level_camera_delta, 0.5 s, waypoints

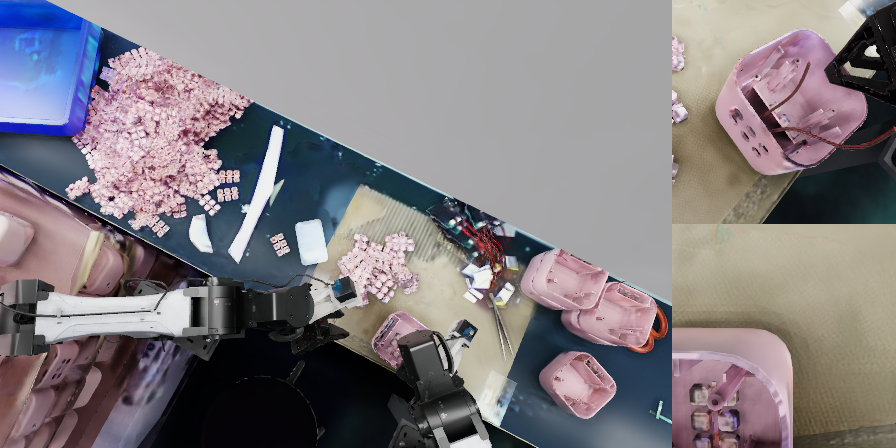R 171 926 -69, 11 96 25, 79 7 -61, 34. L 6 843 -3, 73 67 -13, 20 -40 -89, 36. Camera 1014, 0 98 21, 100 0 0

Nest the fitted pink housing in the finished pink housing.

R499516500498500501499 L500500500500500500499
